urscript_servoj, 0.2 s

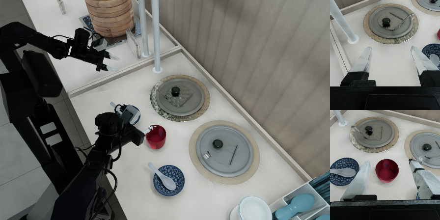R joints 47 73 -39 -14 -30 7, 299 -169 228, 87 23 -43, 26 -96 1, 62. L joints -14 86 -44 -23 -20 12, 375 179 199, 72 -55 -42, -61 -79 -1, 62. Camera 113 -559 920, 33 47 -82, 81 -59 -1
servoj([0.8141, 1.2723, -0.6870, -0.2378, -0.5241, 0.1296]) # right
rq_move(100) # right
servoj([-0.2409, 1.4987, -0.7721, -0.3971, -0.3438, 0.2055]) # left
rq_move(97) # left

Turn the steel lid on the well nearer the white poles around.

rq_move(96) # right
servoj([-0.2311, 1.4597, -0.7532, -0.3787, -0.3387, 0.2009]) # left
